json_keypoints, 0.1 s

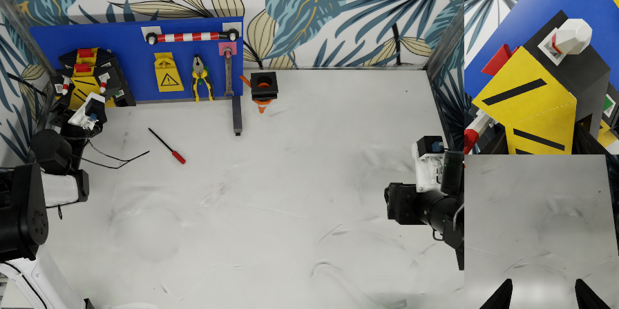R 249 -317 218, 57 0 -82, -1 -100 0, 64. L 518 367 189, 99 -7 11, 3 -70 -71, 62. Camera -10 -2 861, 48 2 -88, 1 -100 -2
{"right": {"points": [179.8, -316.6, 316.6, 249.2, -275.0, 218.6, 248.4, -358.9, 218.2]}, "left": {"points": [399.2, 376.4, 176.0, 519.2, 338.6, 160.1, 517.1, 396.4, 218.4]}}

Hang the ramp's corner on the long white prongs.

{"right": {"points": [197.7, -287.7, 313.2, 275.2, -245.3, 221.7, 273.6, -328.9, 219.9]}, "left": {"points": [388.0, 378.0, 178.1, 508.3, 340.3, 164.7, 505.0, 397.9, 222.8]}}
